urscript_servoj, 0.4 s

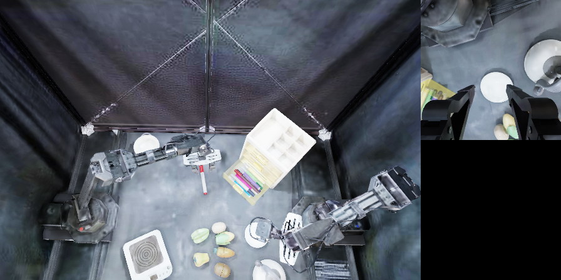R joints 26 -23 32 -3 89 43, -82 -284 193, 11 -10 -99, -96 26 -13, 42. L joints 28 32 -16 -8 73 -71, 195 12 81, -12 -6 -99, -18 98 -3, 42. Camera -171 4 1134, 44 -2 -90, 2 -100 3
servoj([0.4605, -0.4019, 0.5536, -0.0556, 1.5504, 0.7521]) # right
rq_move(84) # right
servoj([0.4833, 0.5638, -0.2708, -0.1466, 1.2796, -1.2428]) # left
rq_move(83) # left

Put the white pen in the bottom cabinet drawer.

rq_move(83) # right
servoj([0.4777, 0.5697, -0.2634, -0.1425, 1.2886, -1.2514]) # left
